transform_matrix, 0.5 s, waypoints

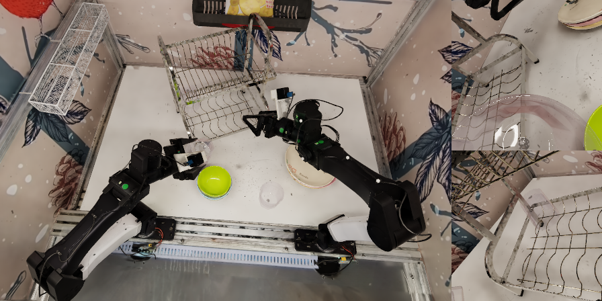R 329 -35 240, 52 81 -28, 60 -57 -55, 90. L 198 136 215, 63 -68 -38, -73 -35 -58, 79. Camera -176 32 951, 47 2 -88, 7 -100 1
right matrix: 0.608 0.605 0.515 0.329 -0.118 -0.573 0.811 -0.035 0.785 -0.554 -0.276 0.240; gripper: 0.090
left matrix: -0.264 -0.734 0.626 0.198 -0.638 -0.353 -0.684 0.136 0.723 -0.580 -0.375 0.215; gripper: 0.079

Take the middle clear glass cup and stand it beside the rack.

right matrix: 0.146 0.760 0.633 0.372 0.107 -0.648 0.754 0.062 0.983 -0.042 -0.176 0.146
left matrix: 0.285 -0.878 0.385 0.198 -0.670 -0.469 -0.576 0.232 0.686 -0.094 -0.722 0.147; gripper: 0.038
